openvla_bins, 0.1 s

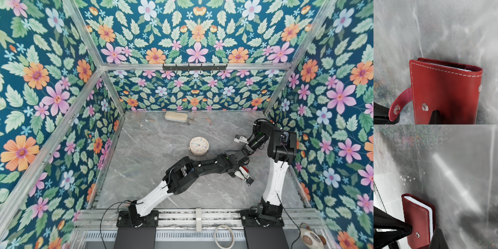R 345 200 962, -62 71 32, 53 7 85, 0. L 308 264 913, 52 33 79, -62 78 8, 0. Camera 911, 0 -62 -78

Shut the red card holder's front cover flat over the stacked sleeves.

128 128 128 128 128 128 0 128 128 128 128 128 128 0
